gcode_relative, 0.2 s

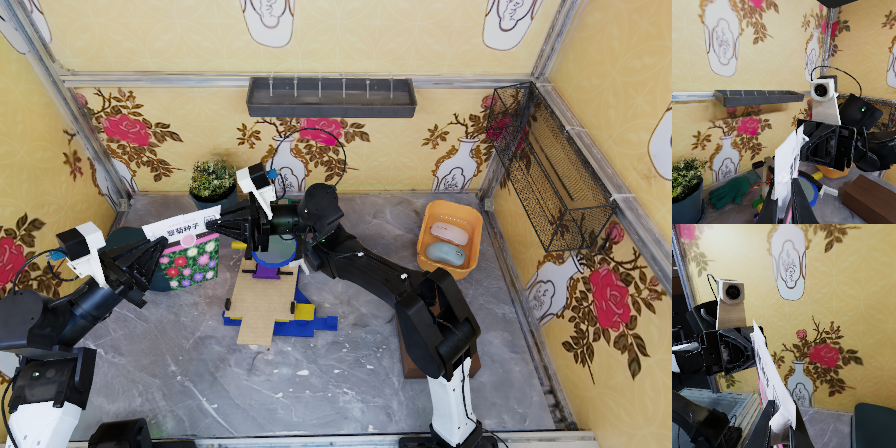R 299 133 394, -22 96 19, 97 24 -10, 10. L 245 210 410, 75 -63 19, -65 -75 7, 9. Camera -133 -62 902, 64 -2 -76, -2 -100 1

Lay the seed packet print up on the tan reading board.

T1 G91 G1 X-1.1 Y-1.1 Z1.0 A0.0 B0.0 C0.0 S3.4
T2 G91 G1 X-0.3 Y-1.0 Z0.2 A0.0 B0.0 C-0.5 S40.3
